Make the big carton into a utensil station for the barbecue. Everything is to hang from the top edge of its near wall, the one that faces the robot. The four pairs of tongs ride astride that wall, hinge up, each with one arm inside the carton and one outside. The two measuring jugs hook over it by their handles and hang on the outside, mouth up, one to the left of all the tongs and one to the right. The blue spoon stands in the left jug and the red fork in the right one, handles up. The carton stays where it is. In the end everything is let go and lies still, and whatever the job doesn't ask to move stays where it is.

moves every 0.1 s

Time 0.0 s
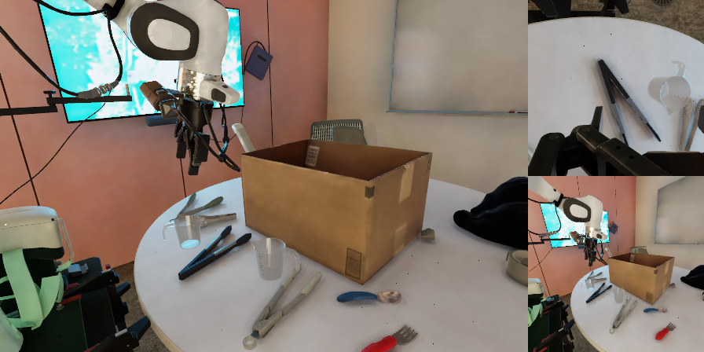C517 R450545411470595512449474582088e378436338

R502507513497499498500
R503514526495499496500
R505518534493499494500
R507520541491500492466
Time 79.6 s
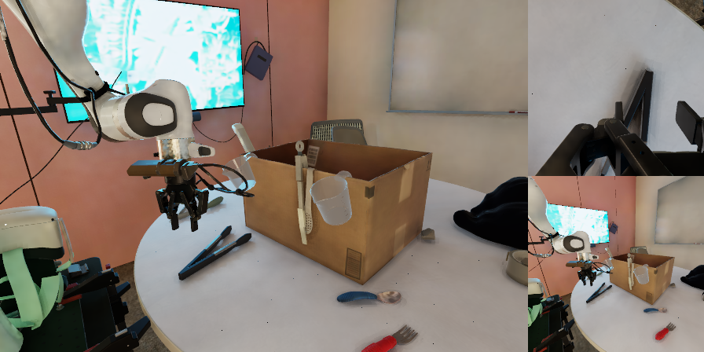C517 R445585409500599488406504534054e388439351

R490521496511513499500
R493518497509511499500
R497515499507509499500
R501513500506508499500
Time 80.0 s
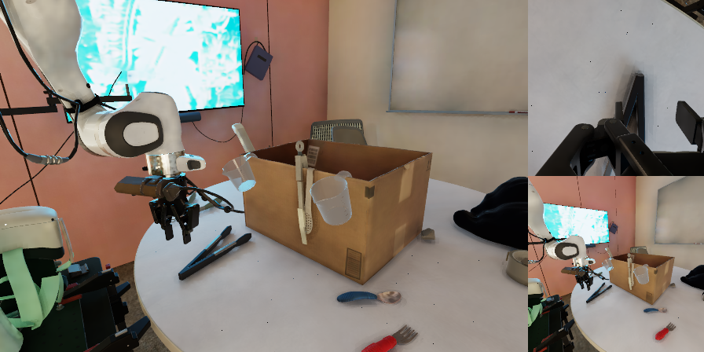C517 R441591408501600497410502544054e388439351

R504511502505507499500
R505511502504506500500
R506512503504505500500
R506513503504505500500
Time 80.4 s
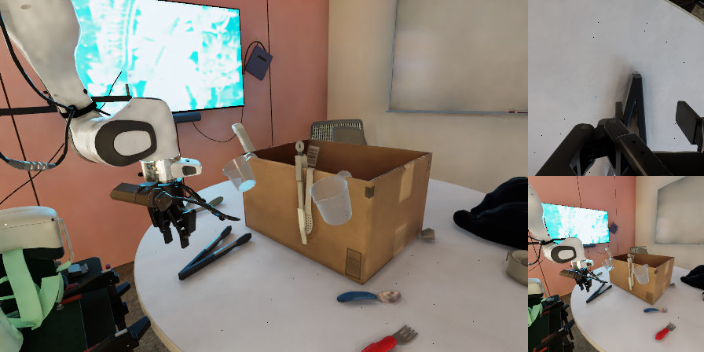C517 R440593408502600502413501549054e389439352

R506514503503505500500
R506511503502503500500
R507508504
R507506504
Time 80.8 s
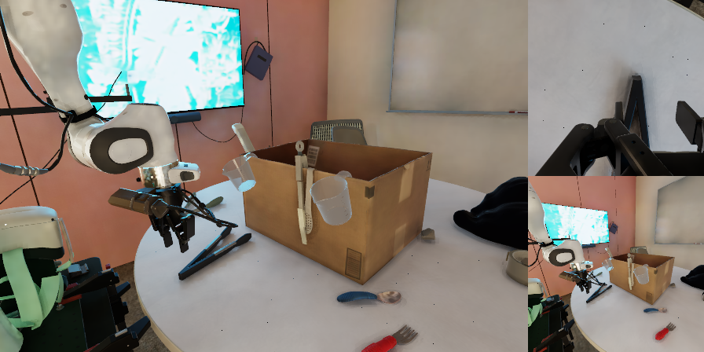C517 R440595407503600504414500552054e390439353

R507504505
R507504504
R507504504
R507503504
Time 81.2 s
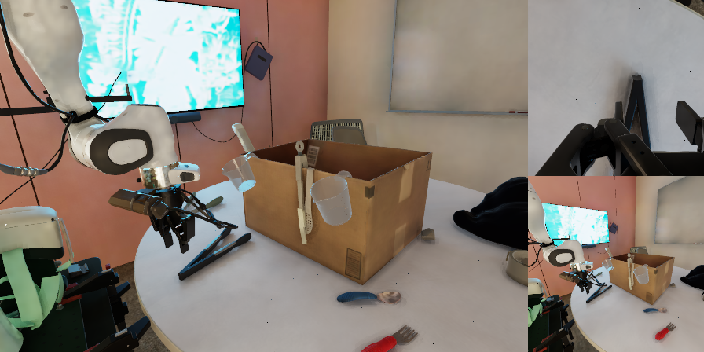C517 R440595407503600504415500553054e391440354

R507503504
R506502504
R504501502
R502500500
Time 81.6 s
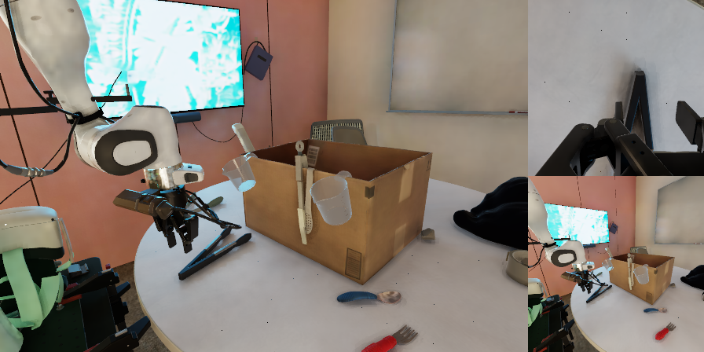C517 R442596408503600504415500552054e392440355

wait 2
R499499499
R499499499
R499499499
R498499499
R499499499
R498499499
R499499499
R498514499
R498526499
R498528499
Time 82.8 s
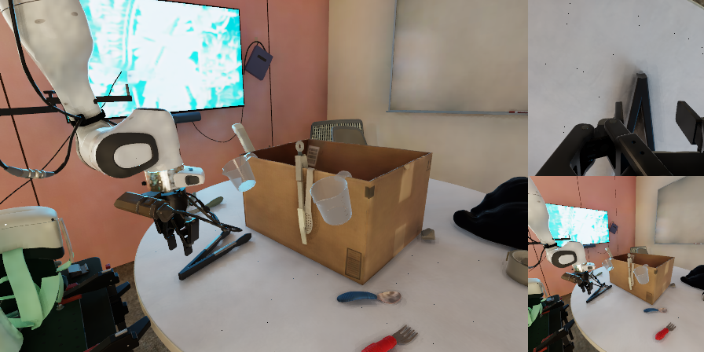C517 R442598408502600504415500552054e393441356

R499533501
R500533503
R501531505
R502528506
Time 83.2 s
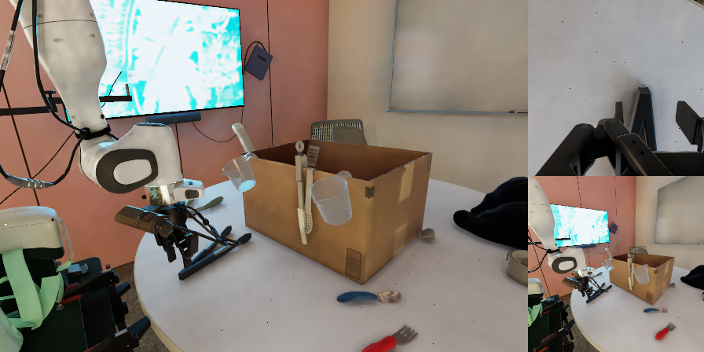C517 R441607407502600503415500552054e399445363

R503520506
R503517506
R503514506
R503513506
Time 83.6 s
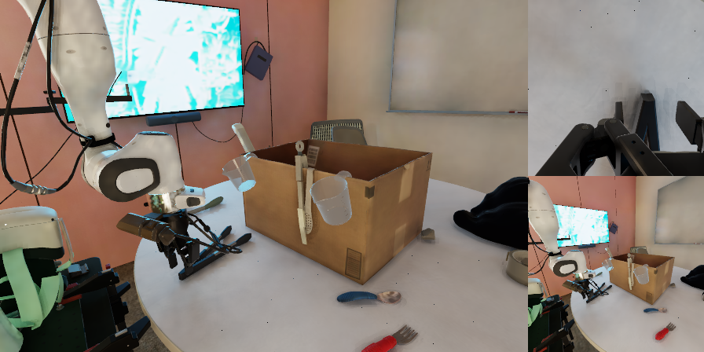C517 R441610407502600503415500552054e402447367

R502514506
R502514506
R502515506
R502512506
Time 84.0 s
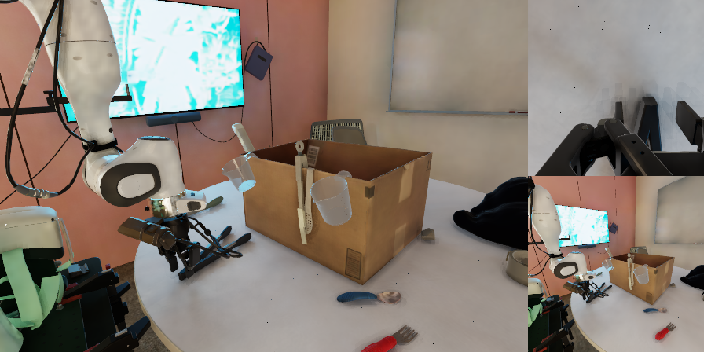C517 R441613407502600503415500552054e404449369

R502509505
R502507505
R502505505
R501504505
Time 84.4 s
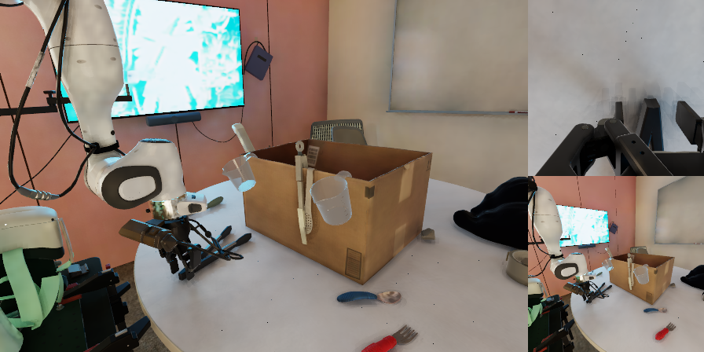C517 R441615407502600503415500552054e405450370

R501504505
R501504504
R501503503
R501502501
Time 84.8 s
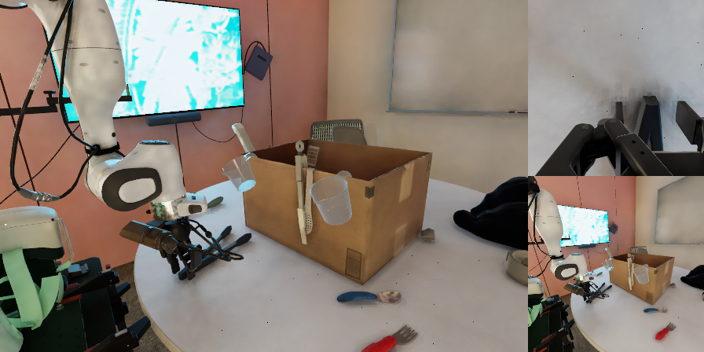C517 R442616408502600504415500552054e406451371

R500500501
hold
hold
R500499500500500500460
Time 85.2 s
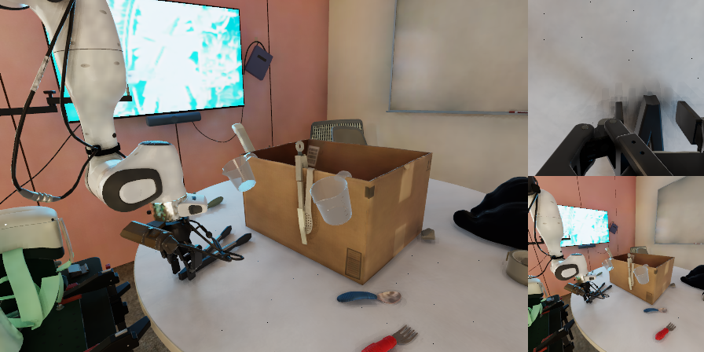C517 R442616408502600504415500552052e407451371

R500499500500500500460
R500499500500500500460
R499499499500500500460
R499499499500500500469
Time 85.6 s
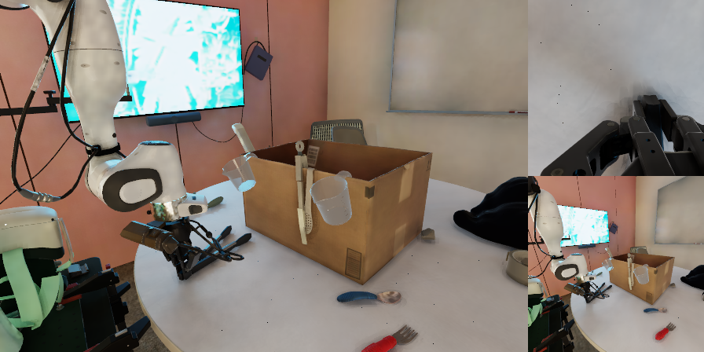C517 R442616408502600504415500552021e407451371

R499499499500500500479
R499499499500500500481
R499499499500500500481
R499499499500500500481
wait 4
R500481500500497500490
R500462500499495501490
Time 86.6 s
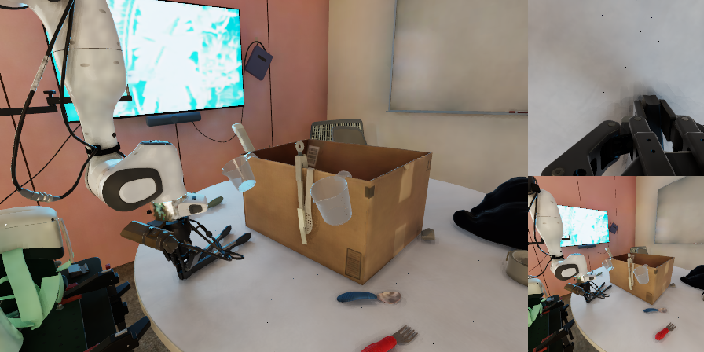C517 R442615409502600504414500551020e405450370

R500440500497487502490
R500422500496481502490
R503411500494476501490
R505407500493474500490
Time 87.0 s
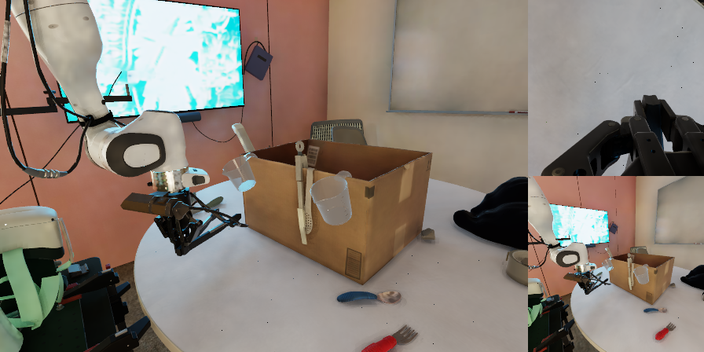C517 R442596411499600500406499534020e394441357

R510408500492473499490
R513411502491473499490
R518415504490474498490
R521417507489474497490
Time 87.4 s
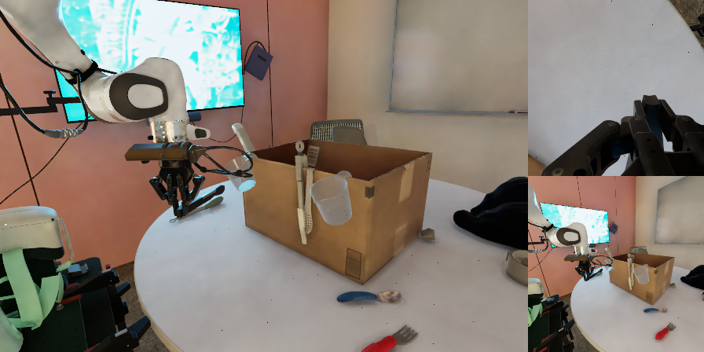C517 R445570412500600493400500508020e380437343

R526420510488474497490
R530422512487475496490
R537425512486476495490
R542427513485477494490
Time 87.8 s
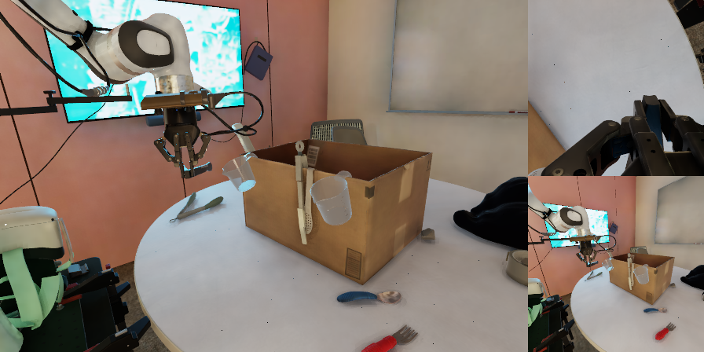C517 R451550414505599485401503484020e376436339

R548430513484479493490
R552432514484480493490
R558436515483482492490
R562439515483483492490
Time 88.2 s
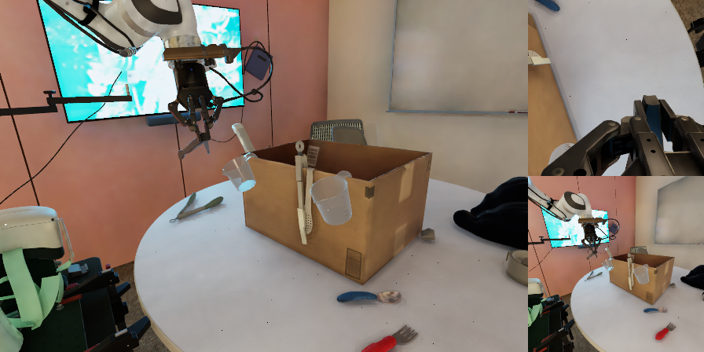C517 R464526417518595474409506459020e379436342

R566442515482485491490
R568444515482487490490
R571445516481488489490
R572446516481489488490
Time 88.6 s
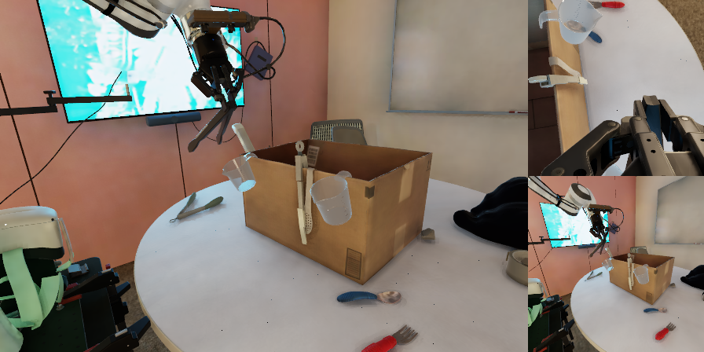C517 R481509419532587463418507444020e385438350

R574447516481491487490
R575447515480493486490
R575449515479494485490
R574450516478495483490
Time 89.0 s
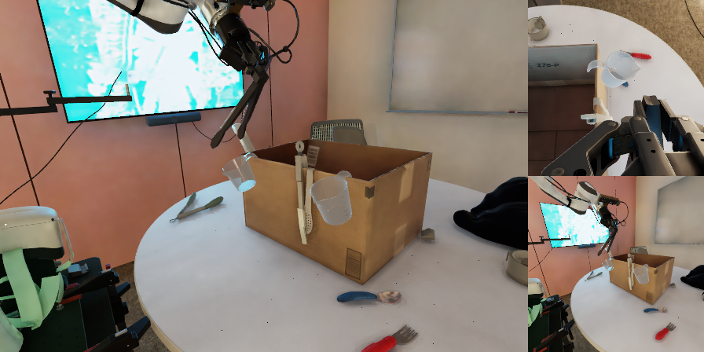C517 R499496421546576454424506435020e393441358

R568456516477497482490
R563461515477499482490
R548472513480501484490
R535481511484503486490
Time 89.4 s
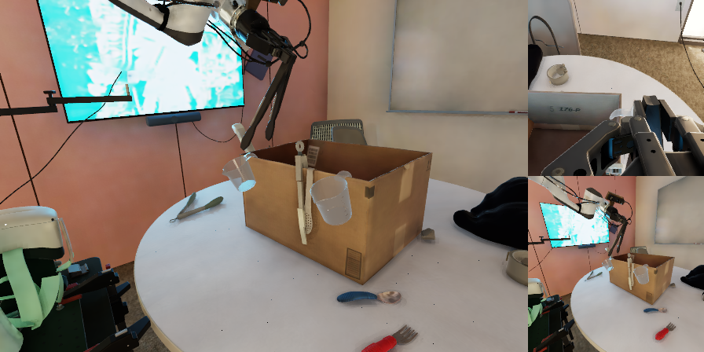C517 R516485423559557443429502430020e401447368

R524485509487503488490
R519485508489503489490
R516485506490503489490
R514488506488503488490
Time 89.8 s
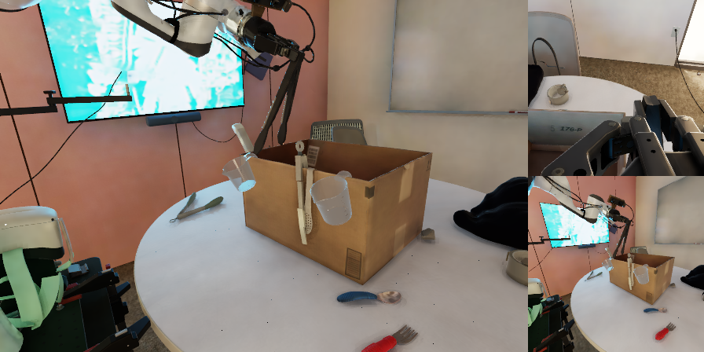C517 R521484425562546436428500430020e404451374

R512491505486504487490
R509493506489503488490
R507493506493503490490
R506491505497503492490
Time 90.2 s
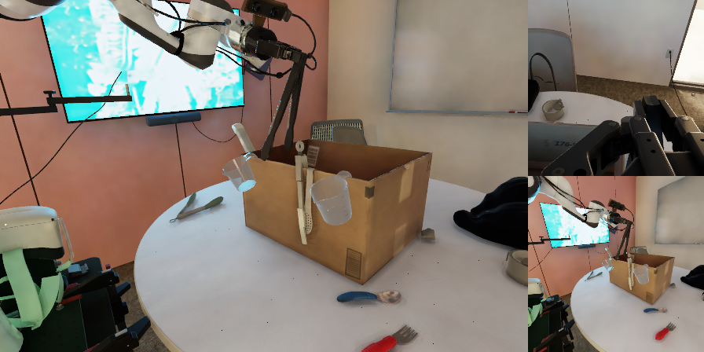C517 R522485425564535432428496431020e405454378

R505488504499503493490
R505487503499502493490
R504489503499502493490
R503493504499502494490
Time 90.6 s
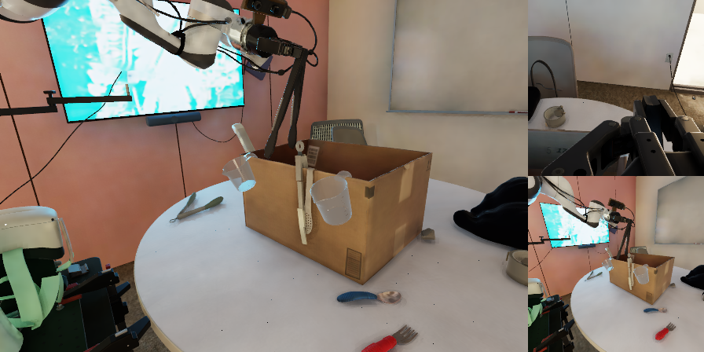C517 R523482425564532431427498432020e405455379

R502497504499502496490
R502499503
hold
hold
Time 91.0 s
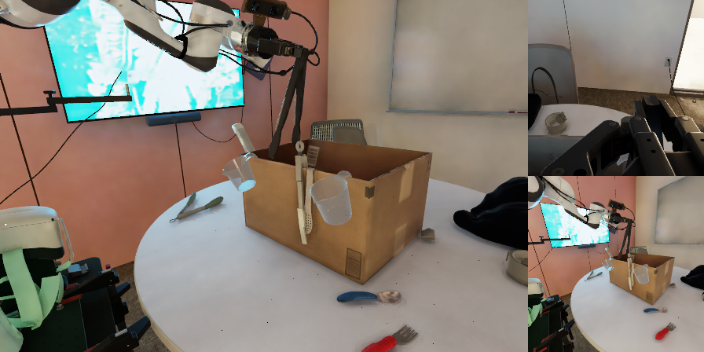C517 R524482426564530429426500433020e406457381

hold
R499499498
hold
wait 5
R497516500
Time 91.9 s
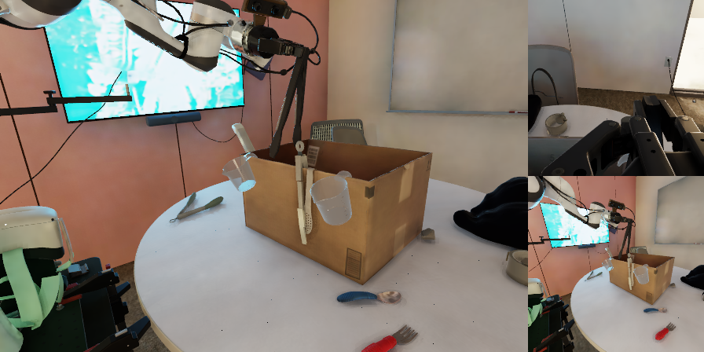C517 R524482426564530429426500433020e406457381

R496530502499499501490
R495535503
R494543506
R493547509
